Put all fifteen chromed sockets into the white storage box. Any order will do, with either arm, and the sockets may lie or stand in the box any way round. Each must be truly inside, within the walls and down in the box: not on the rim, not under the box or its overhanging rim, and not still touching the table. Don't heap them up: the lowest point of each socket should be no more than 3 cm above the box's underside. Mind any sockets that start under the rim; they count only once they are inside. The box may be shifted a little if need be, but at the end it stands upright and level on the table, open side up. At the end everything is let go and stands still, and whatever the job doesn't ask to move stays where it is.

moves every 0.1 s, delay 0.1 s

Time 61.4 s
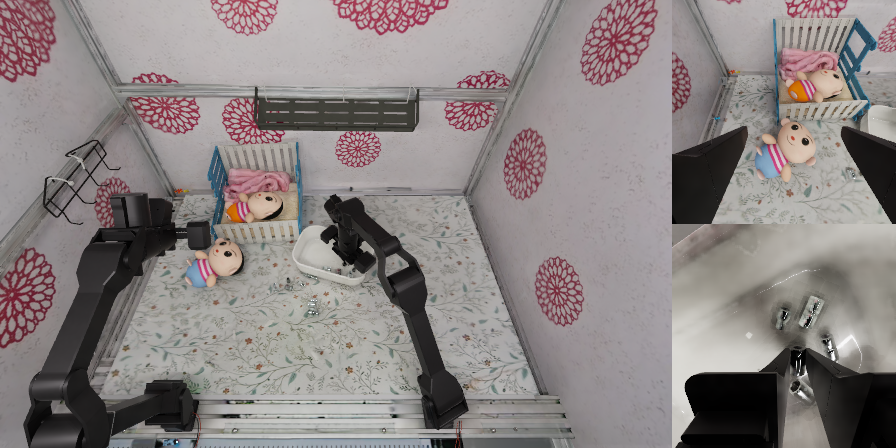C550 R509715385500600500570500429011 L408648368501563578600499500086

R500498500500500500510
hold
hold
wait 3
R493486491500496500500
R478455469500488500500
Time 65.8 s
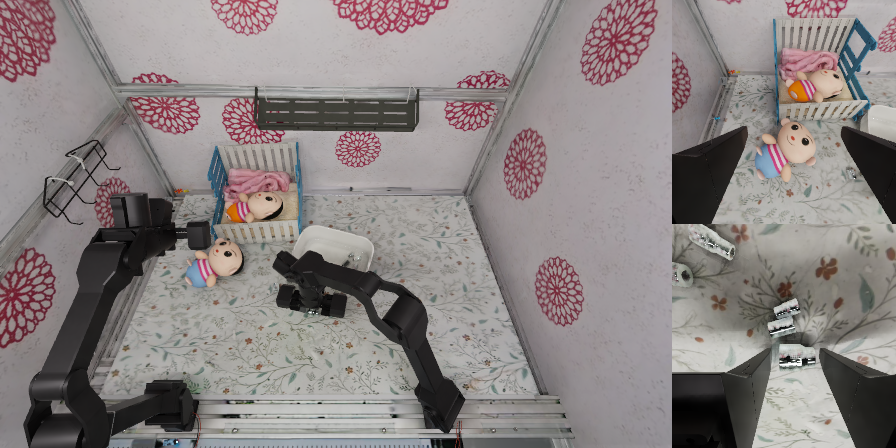C550 R484716343500600501598500482044 L408648368501563578600499500086

R500503499499499500460
R500502500500499500460
R499501500500500500471
R500501500500500500475
R500494500500500500475
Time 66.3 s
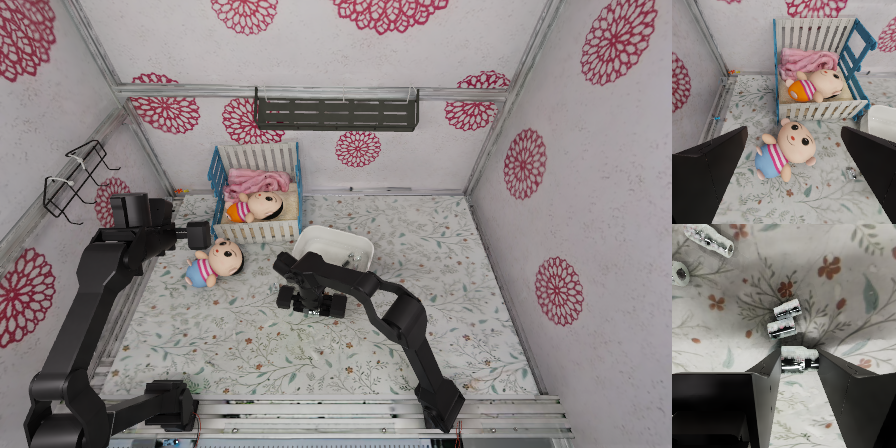C550 R484717343500600501598500482025 L408648368501563578600499500086

R500488500500500500475
R500489500
R499495500
hold
hold
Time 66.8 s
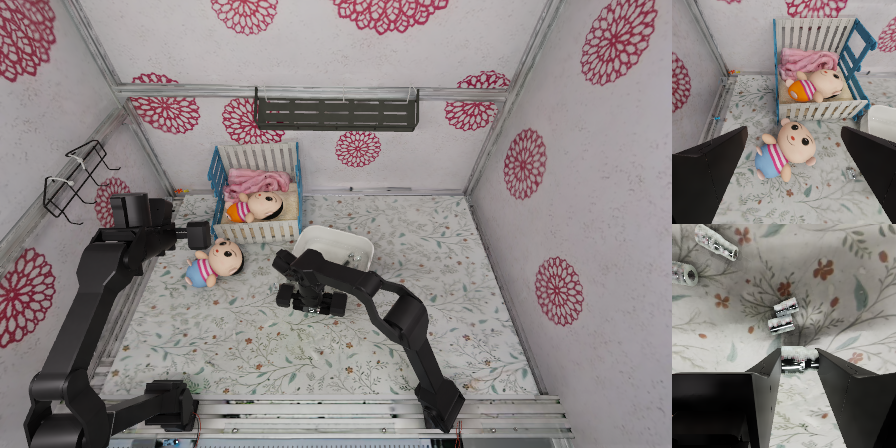C550 R484714343500600500598500482025 L408648368501563578600499500086

hold
R498497505
R494489516502501503490
R490480530505503506490
R488472543507504508490
R489466550508504508490
R493462552509505508490
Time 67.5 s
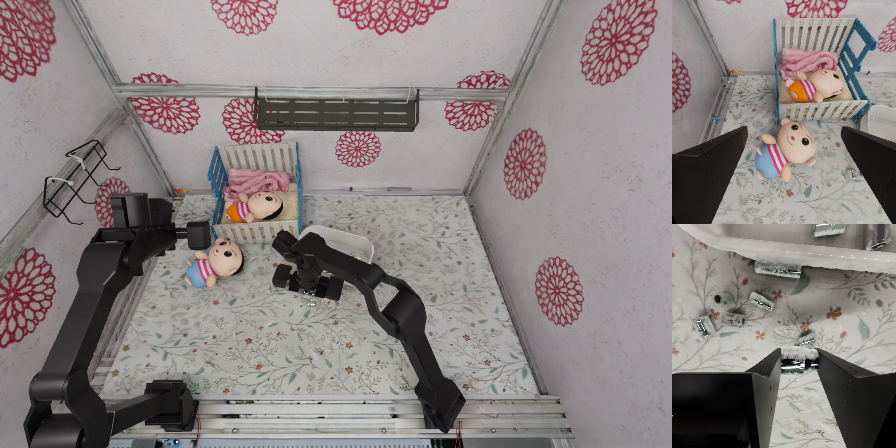C550 R479704359491599509597511478025 L408648368501563578600499500086

R497462549509505508490
R501465543509505507490
R503472533507503505490
R502483519504502503490
R501493507
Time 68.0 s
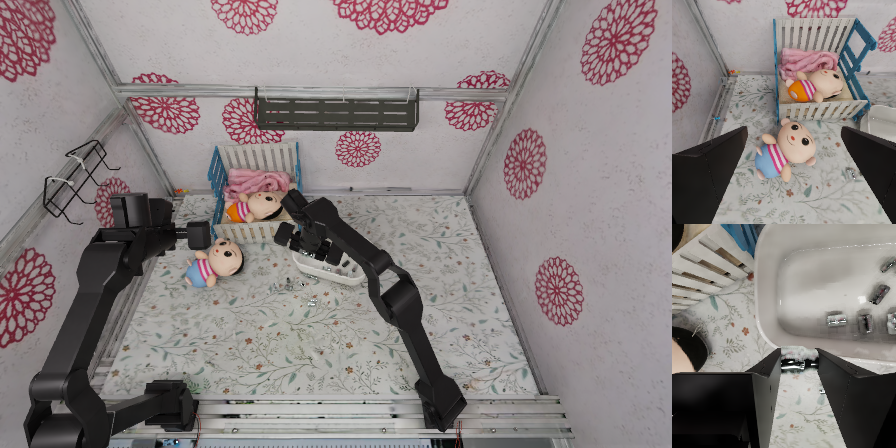C550 R479690377482596522593524473025 L408648368501563578600499500086

hold
hold
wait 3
R497526510499500499490
R494575526497499496490
R496589527495499495490
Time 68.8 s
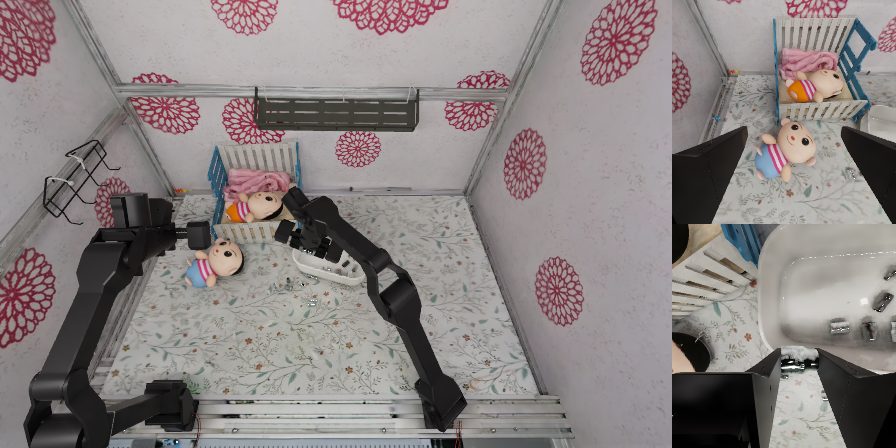C550 R478695381482596522593524473025 L408648368501563578600499500086

R500553513497499497490
R500511503
R499497500
hold
hold
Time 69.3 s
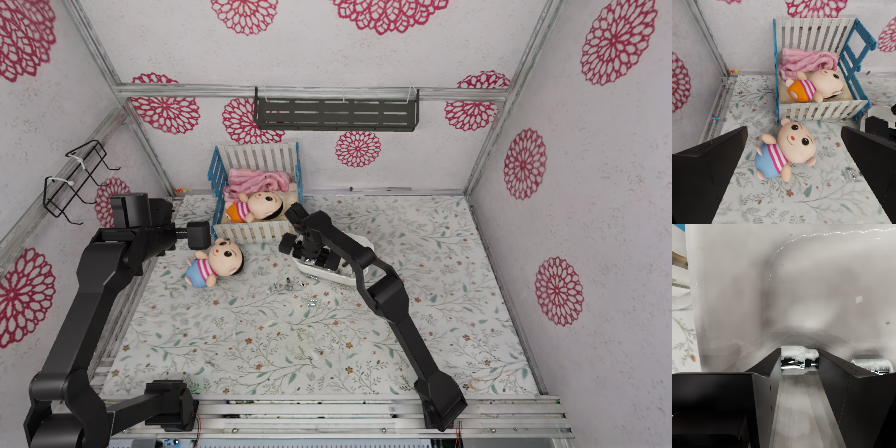C550 R478714386485597519594520473025 L408648368501563578600499500086

hold
R500499500500500500514
R500498499500500500511
R500498500500500500510
hold
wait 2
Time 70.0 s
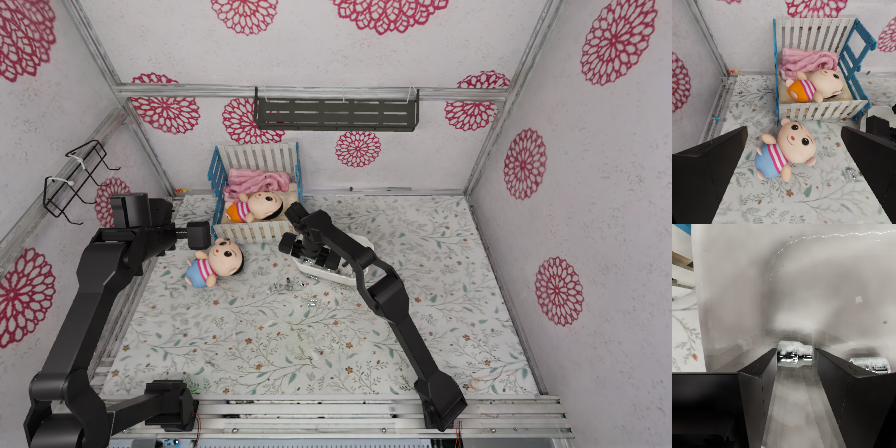C550 R478714386485597519594520473034 L408648368501563578600499500086

hold
R499485501502500502500
R498449502509499506500
R500423500514498510500
R502432498513499509500
R502468498506500504500
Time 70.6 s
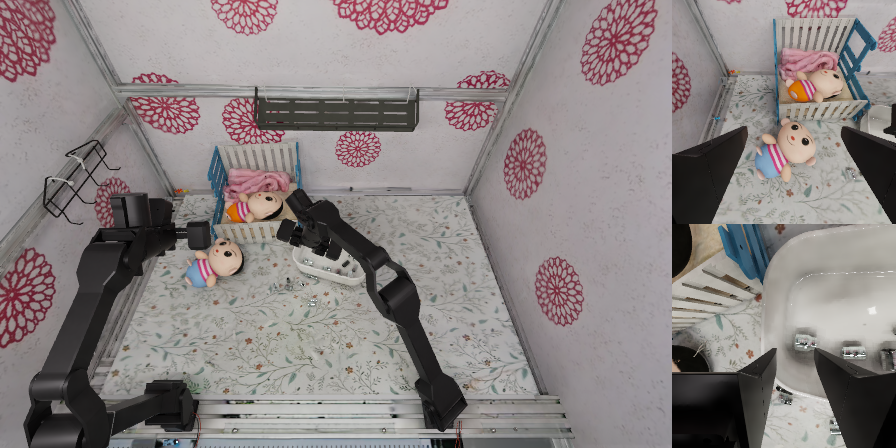C550 R478693386476592530592531478034 L408648368501563578600499500086

R501495499
hold
hold
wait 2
R495504494500498497500
R482515478501494489500
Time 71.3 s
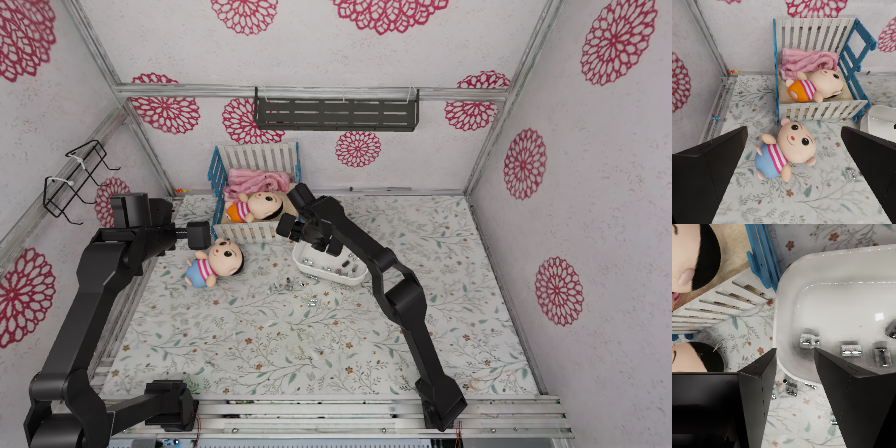C550 R478689386475591533592533479034 L408648368501563578600499500086

R469526460503490481500
R464530448505487477500
R469526450506487479500
R481516465505491485500
R493507486503496493500
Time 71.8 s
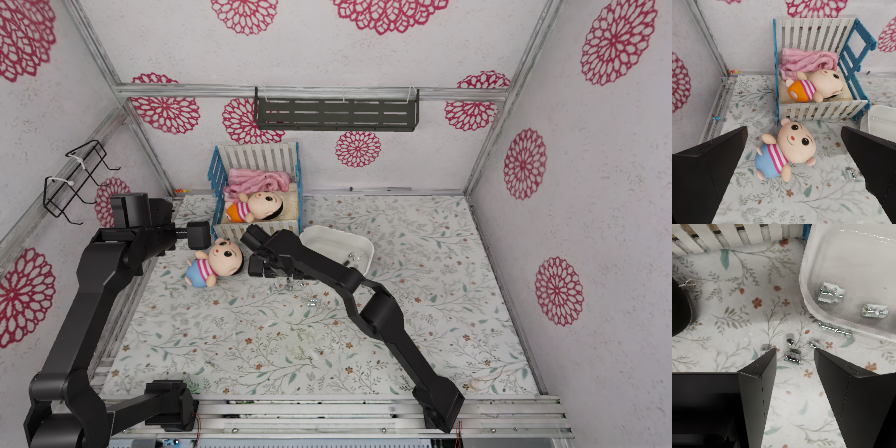C550 R464700366497593537600504498034 L408648368501563578600499500086

R499501498
hold
hold
hold
hold
R500506502500500500490
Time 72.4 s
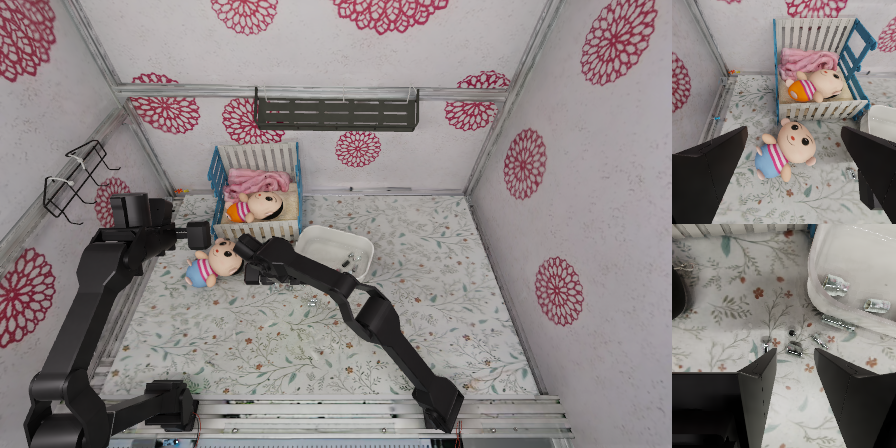C550 R463701364499592538600501500034 L408648368501563578600499500086

R499511504500500500490
R499514506
R500511504499500500505
R500511504
R500513505
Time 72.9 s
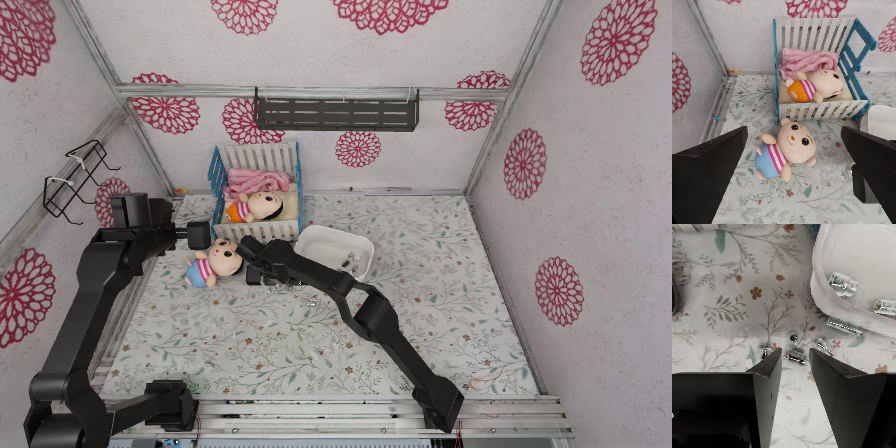C550 R463706366499593538600501500025 L408648368501563578600499500086

R499515506
R500515506
R500515506
R500515505
R500513505
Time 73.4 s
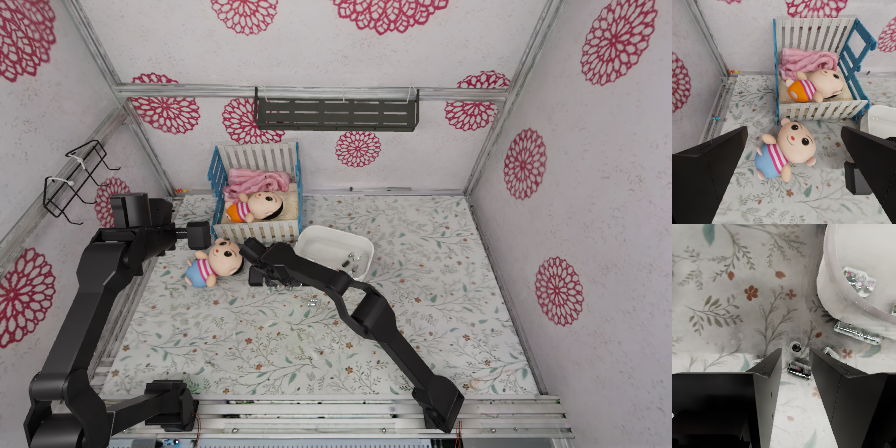C550 R463713369499593538600501500025 L408648368501563578600499500086

R500510504
R500506502500500500475
R500503500500500500475
R500501500500501500490
R501501500500501500492
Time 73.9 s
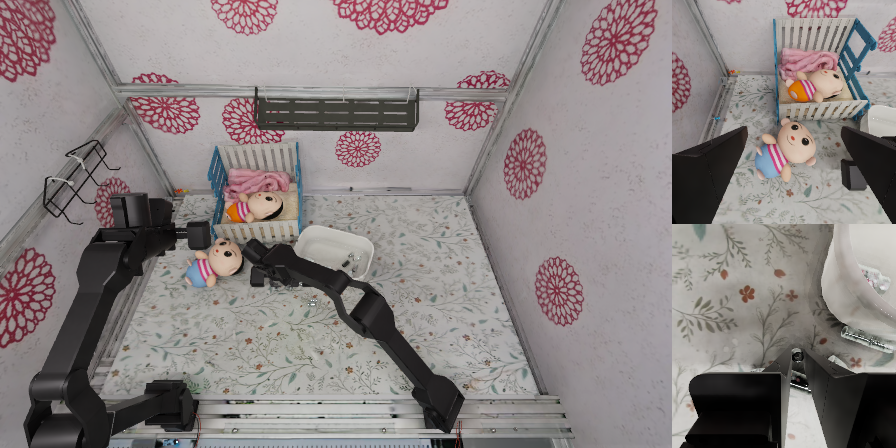C550 R462715370499592538600501500008 L408648368501563578600499500086

R500496498500500500492
R500490495500500500492
R501487494
R500485494
R501485495
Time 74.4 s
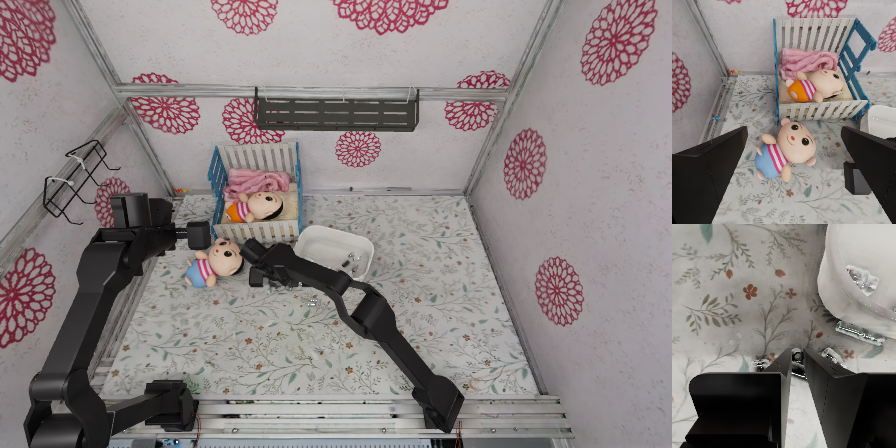C550 R463711368499592538600501500008 L408648368501563578600499500086

R500486494
R500490495
R501490495
R501488495
R500485494
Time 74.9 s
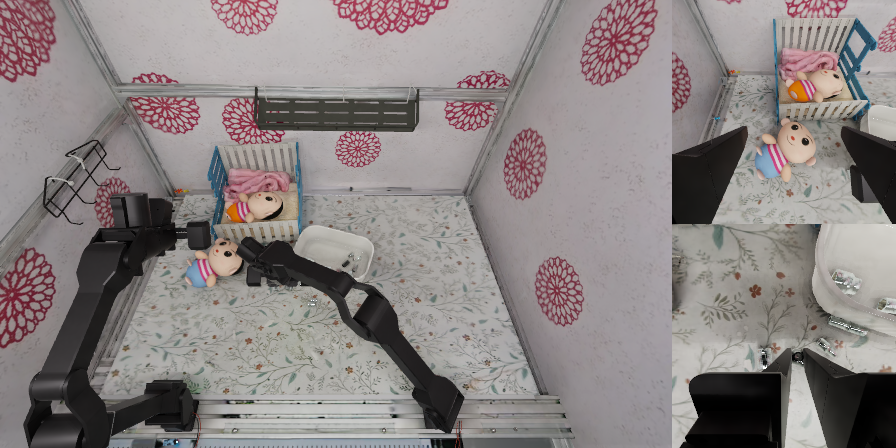C550 R463705365500592538600500500008 L408648368501563578600499500086

R500485495
R500487494
R500486494
R500490495
R500494499
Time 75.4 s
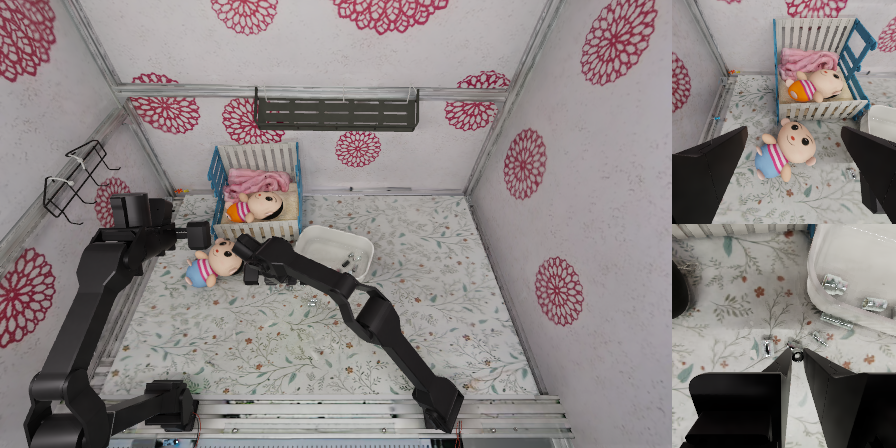C550 R463699363499592538600501500008 L408648368501563578600499500086

hold
hold
hold
hold
R503499508498502502492
R510496528496505509492
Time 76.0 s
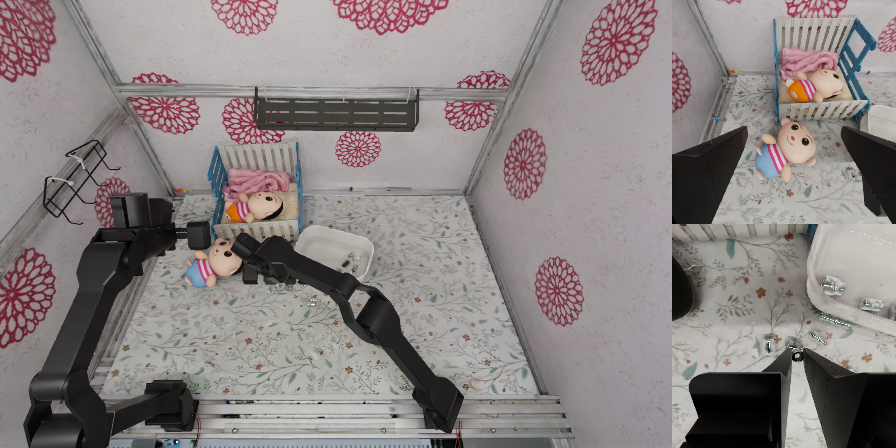C550 R463698363499593538600501500008 L408648368501563578600499500086

R519490552494509518492
R528485565494511522492
R530481562497510521492
R522486541499506515492
R509494517500502507492
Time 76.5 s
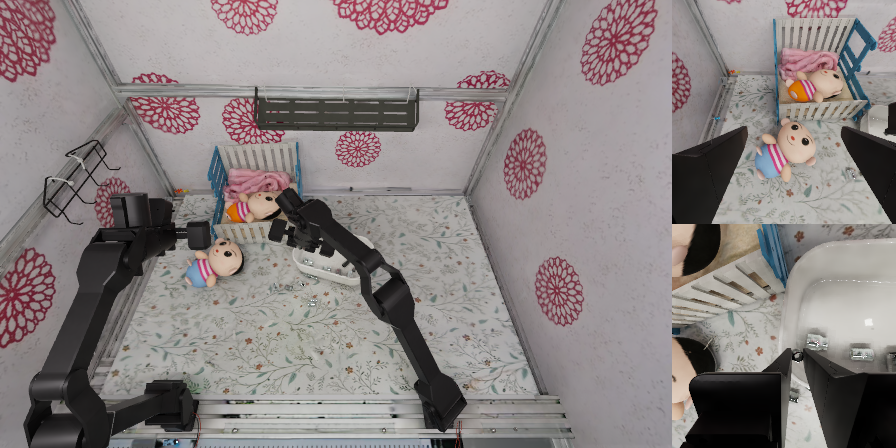C550 R475692390476591533593531481008 L408648368501563578600499500086

R501499503
R498500499
hold
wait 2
R502522506498501499492
R505564515495504496492
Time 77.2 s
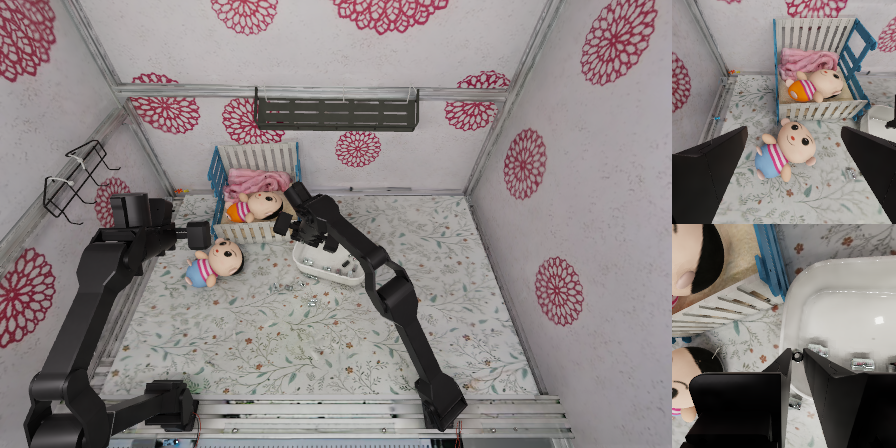C550 R475693391474591533593533481008 L408648368501563578600499500086

R507578515494504495492
R505547507496502497492
R502510502
hold
hold
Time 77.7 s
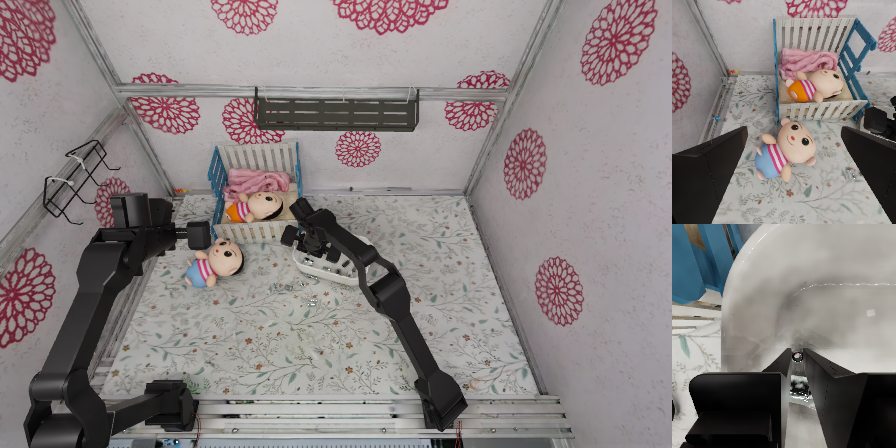C550 R478714395480594528593527476008 L408648368501563578600499500086

hold
R499498500500500500514
R500498500500500500510
R499498499500500500509
R500501499500500500495
hold
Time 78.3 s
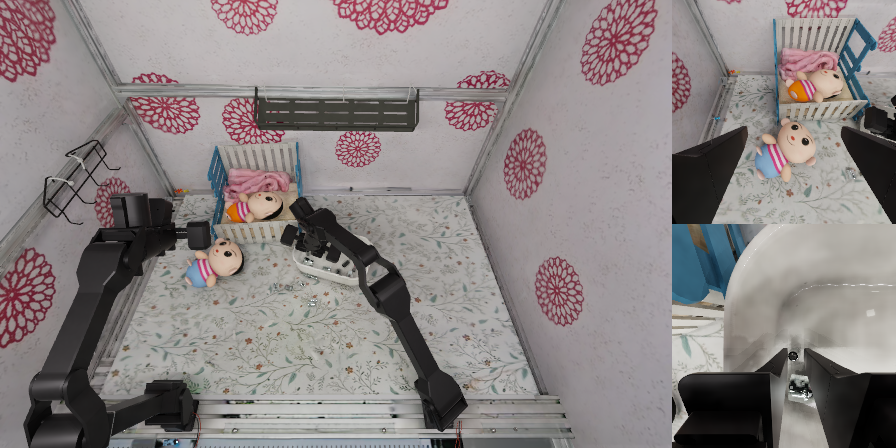C550 R477713395480594528593527476016 L408648368501563578600499500086

hold
hold
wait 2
R498470501503499502500
R500417500509499507500
R502401497512499509500
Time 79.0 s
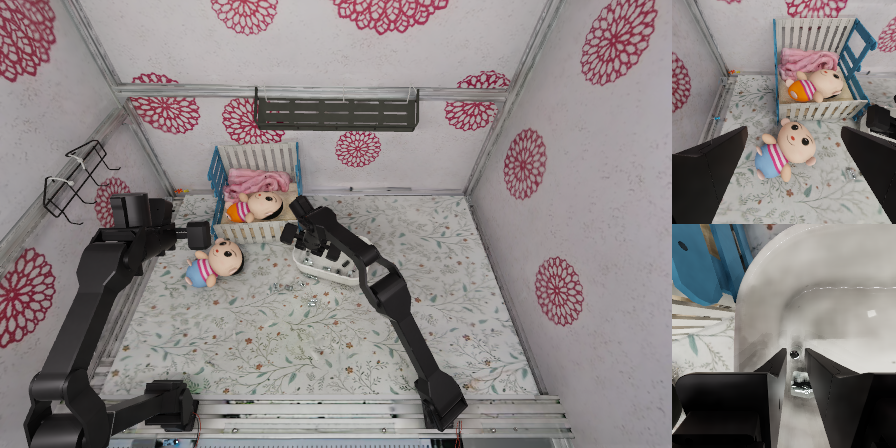C550 R477706395478593531593530477016 L408648368501563578600499500086

R502441497508500505500
R501488499
R500505499
hold
hold
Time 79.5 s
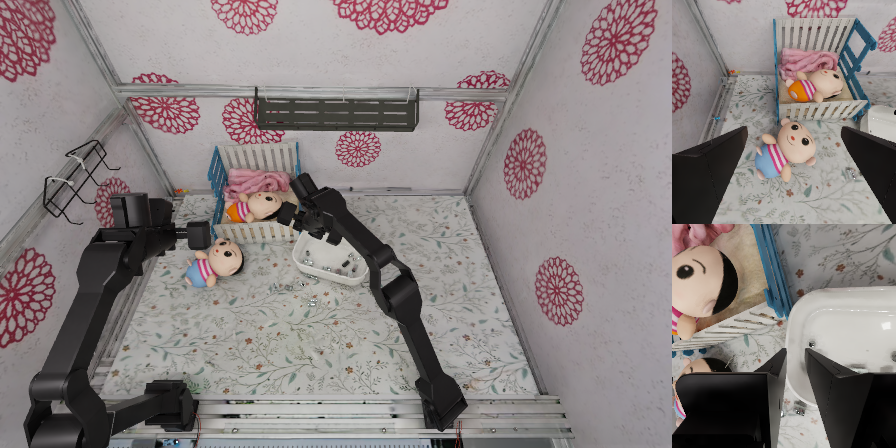C550 R477685395472588539591537480016 L408648368501563578600499500086

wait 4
R493506494499498498500
R476520475499494492500
R459534452499489484500
R449545433500486478500
R454544428502485477500
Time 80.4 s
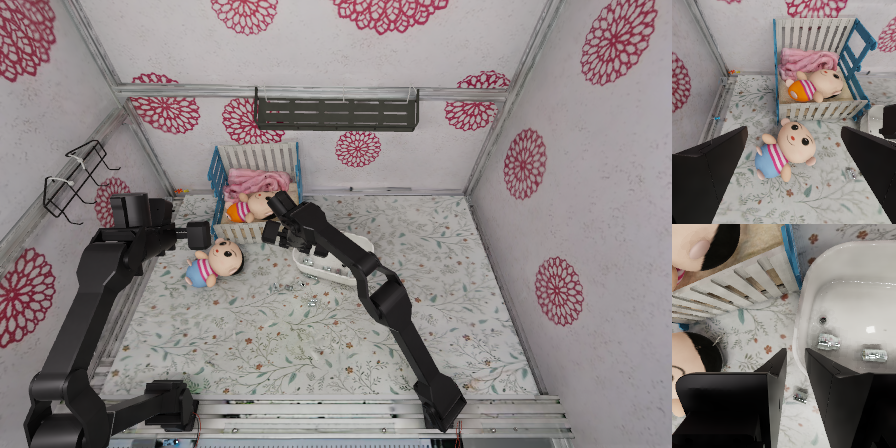C550 R466694382481592536597523490016 L408648368501563578600499500086

R466536436504486481500
R480522457503490488500
R493508483502496495500
R500502498
hold
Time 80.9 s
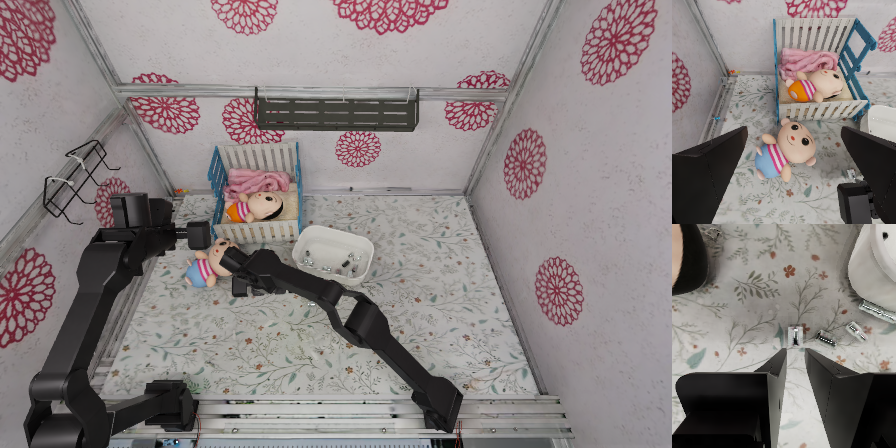C550 R454706359496593538600501508016 L408648368501563578600499500086

hold
hold
hold
R499505503500499500512
R499510505500499500512
R499514506500499500505
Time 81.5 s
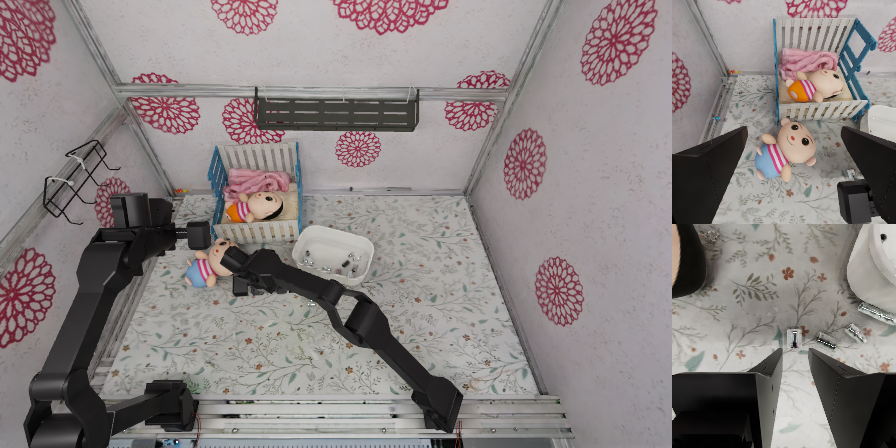C550 R454708361496592538600501509030 L408648368501563578600499500086

R500512504
R500512505
R499512505
R499511503
R500509504
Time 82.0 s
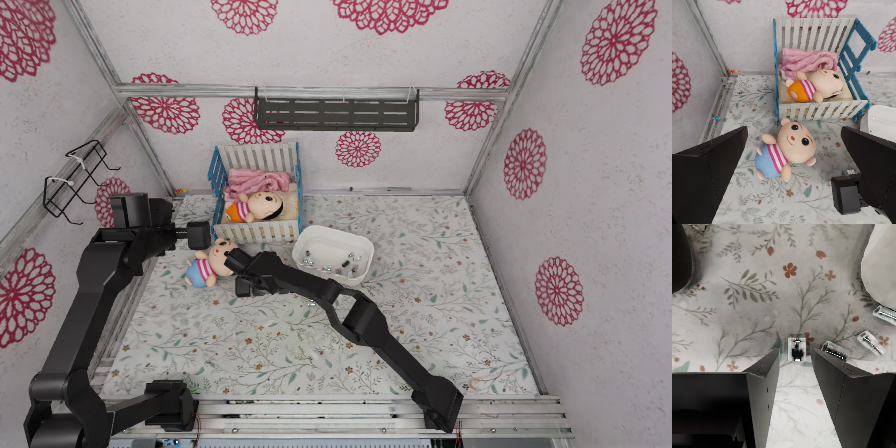C550 R454714363496592538600501509029 L408648368501563578600499500086

R500509503
R500506502500500500471
R500503501500500500471
R500501500500500500484
R500501500499500500486
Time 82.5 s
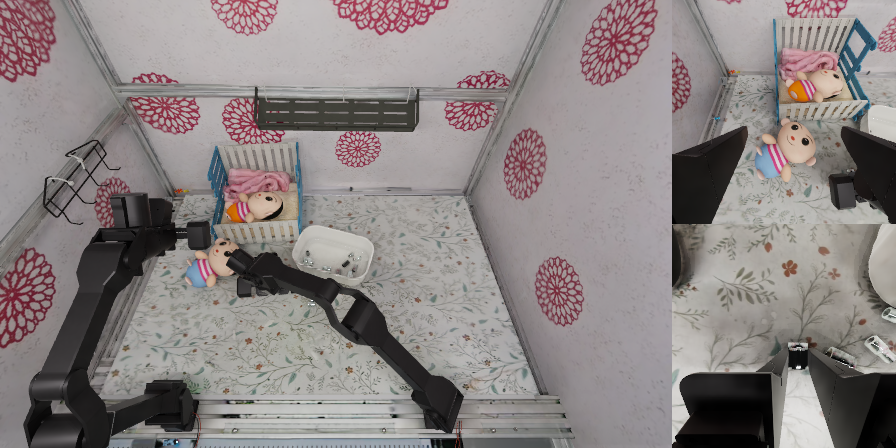C550 R454716364496592538600501509014 L408648368501563578600499500086

R501495498499500499486
R501489495500500500486
R501487494
R501486494
R501487495
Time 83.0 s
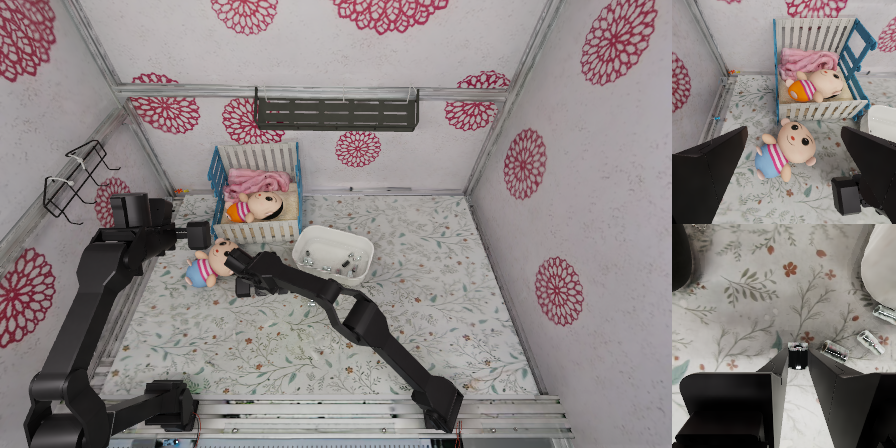C550 R454712362496592538600501510014 L408648368501563578600499500086

R501486495
R501488495
R501493498
hold
hold
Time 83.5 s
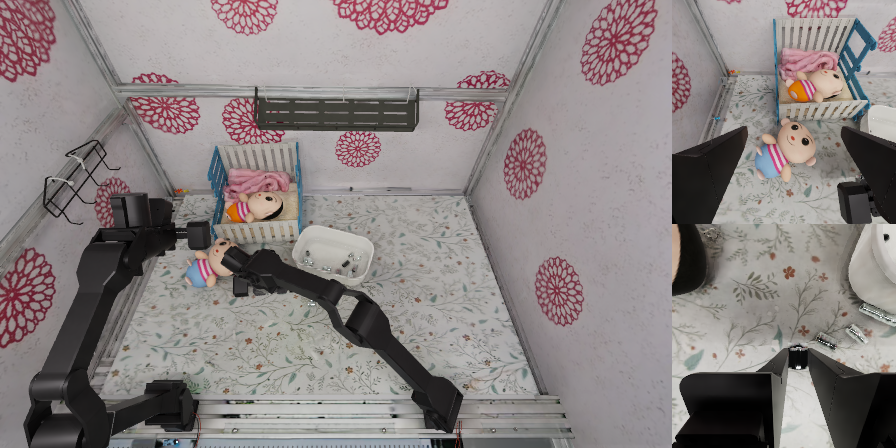C550 R454707360496592538600501510014 L408648368501563578600499500086

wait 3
R505495510499503503490
R518480533496510512490
R537461559495517522490
R552448571496521527490
R553449562498519525490
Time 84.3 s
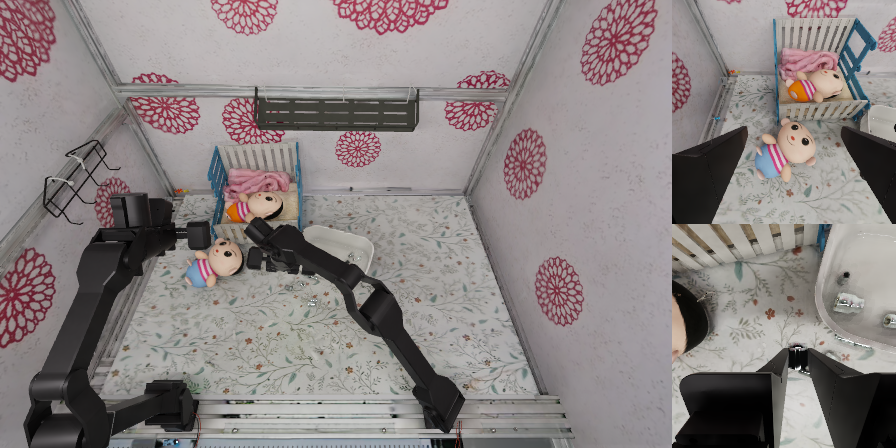C550 R464697376483592535598521492014 L408648368501563578600499500086

R539464539500513517490
R517484515500505508490
R502498502
hold
hold
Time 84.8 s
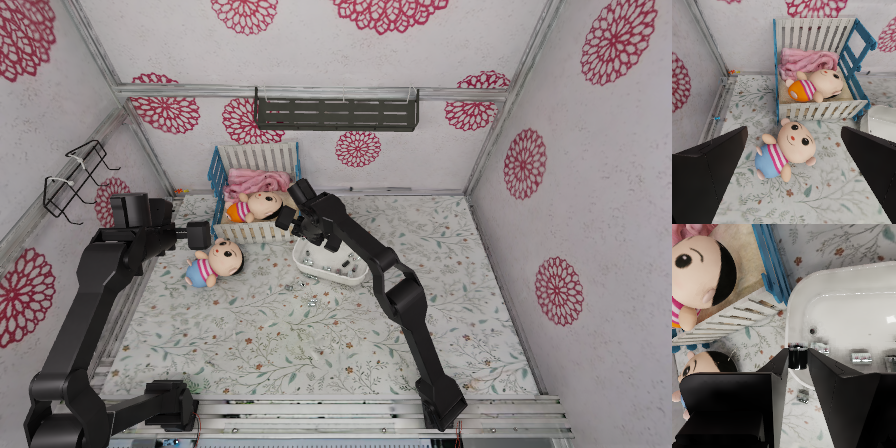C550 R476685390471588538589539477014 L408648368501563578600499500086

hold
hold
R506516511498503499490
R522555533493510497490
R538588546488515495490
R537580537489514496490
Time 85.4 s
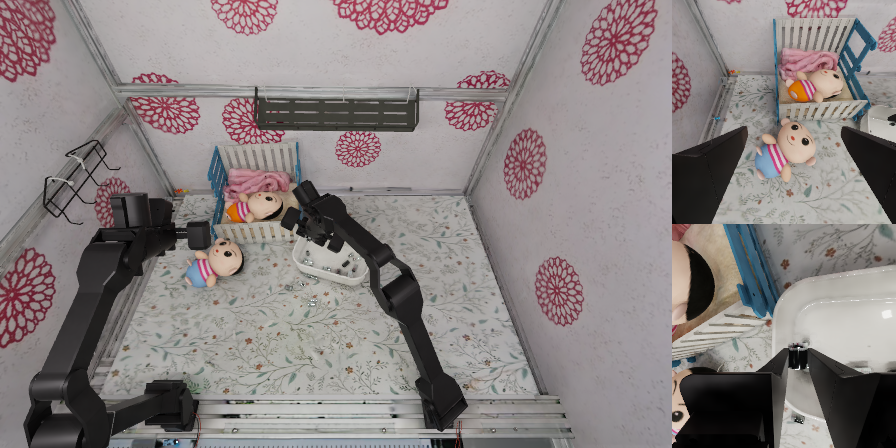C550 R482699397476591535588535468014 L408648368501563578600499500086

R518538516495506498490
R502506503
hold
hold
hold
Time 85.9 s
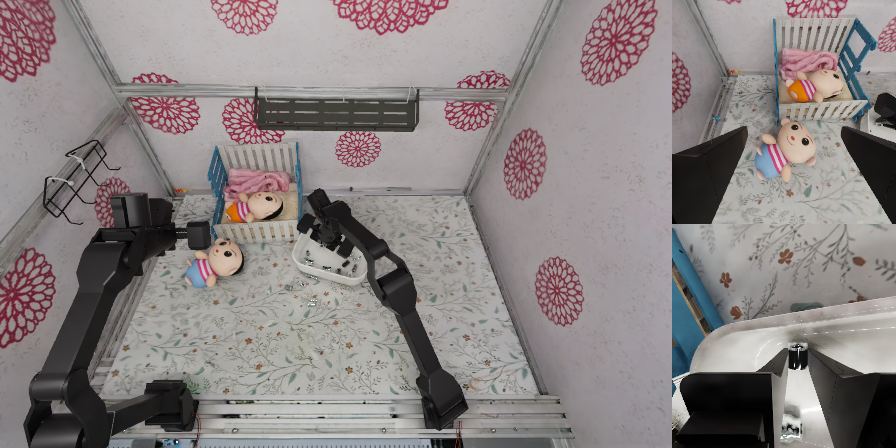C550 R489714404482594530585530458014 L408648368501563578600499500086

hold
hold
hold
R500498500500500500521
R501497500500501500521
R500498500500500500520
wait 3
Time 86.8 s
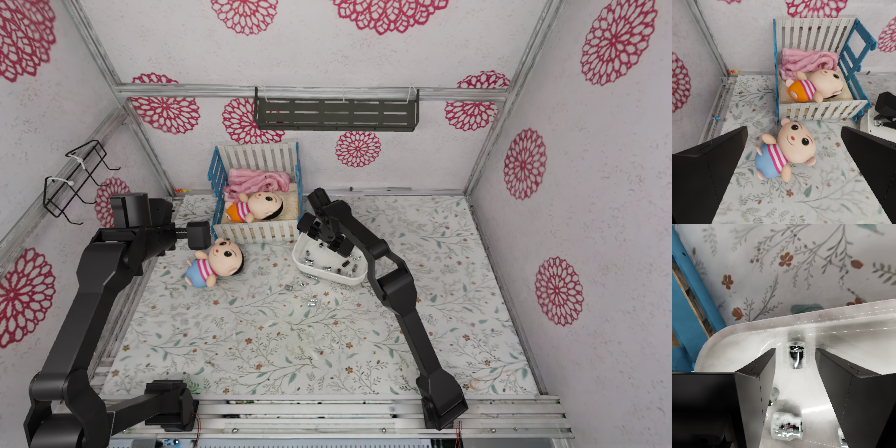C550 R489713404482594530585530458035 L408648368501563578600499500086

hold
R492482491501499501500
R477444469503497503500
R468413450504494505500
R475424453504495505500
R491465477502498502500
R500494495
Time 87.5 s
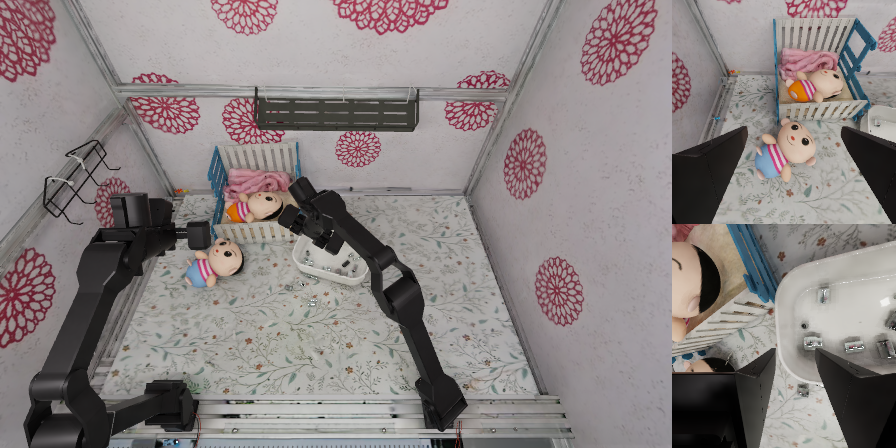C550 R478684388474590534586538465035 L408648368501563578600499500086

R501502500
hold
hold
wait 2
R488513484497498496500
R465540448492495485500
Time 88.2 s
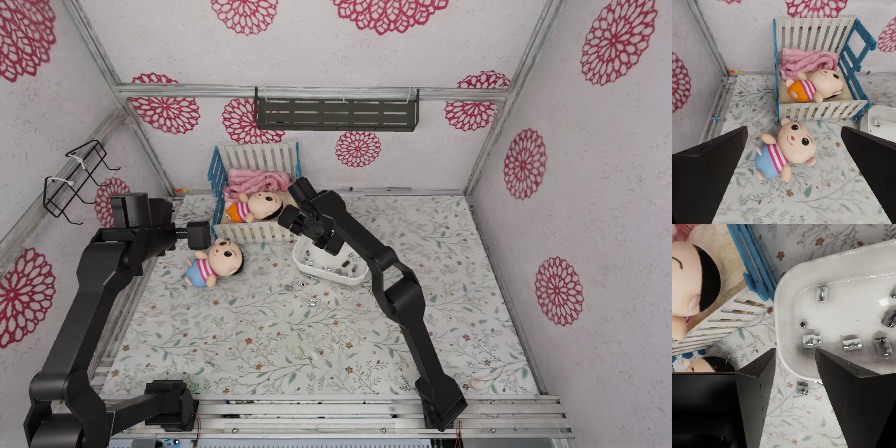C550 R478686387476591533586536465035 L408648368501563578600499500086

R451559416491491476500
R463550424494492478500
R485523464498496489500
R499504496
R501499503
